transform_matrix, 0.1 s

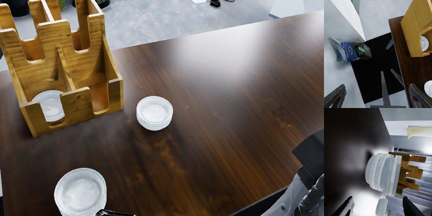R 81 15 49, 78 53 -35, 28 21 94, 72. L 278 361 313, 49 3 -87, 1 -100 -3, 93. Camera -83 7 554, 63 -21 -75, -21 -97 10
right matrix: -0.568 0.275 0.775 0.081 0.823 0.213 0.527 0.015 -0.020 0.937 -0.348 0.049; gripper: 0.072
left matrix: 0.874 0.006 0.486 0.278 -0.009 -1.000 0.028 0.361 0.486 -0.029 -0.873 0.313; gripper: 0.093

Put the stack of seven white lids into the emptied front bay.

right matrix: -0.569 0.279 0.774 0.095 0.822 0.215 0.527 0.025 -0.019 0.936 -0.351 0.040
